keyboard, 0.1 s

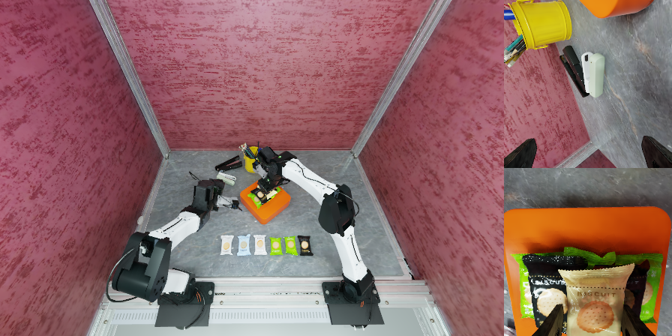R 77 781 531, -14 97 18, 77 0 63, 48. L -145 767 513, 15 55 82, -26 82 -50, 91. Camera 893, 1 77 64, 100 -1 0

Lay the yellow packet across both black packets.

R> z9
